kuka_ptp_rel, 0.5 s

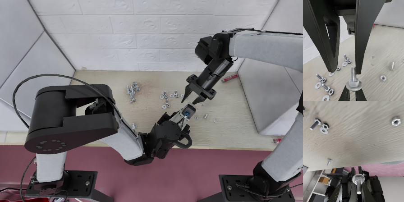R joints 23 103 78 -69 -33 58, 252 -102 108, -26 48 -84, -62 -75 -24, 28. L joints -74 117 41 62 -43 8, 236 -89 74, 85 -49 -18, -52 -80 -30, 10. Camera -85 12 569, 60 3 -80, 3 -100 -1

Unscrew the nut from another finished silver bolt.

R: PTP_REL {A1 -0.25, A2 -0.07, A3 -0.43, A4 0.41, A5 -0.11, A6 -0.08}
L: PTP_REL {A1 -0.21, A2 0.28, A3 0.08, A4 0.49, A5 -0.20, A6 0.00}
L: GRIP(0.0)
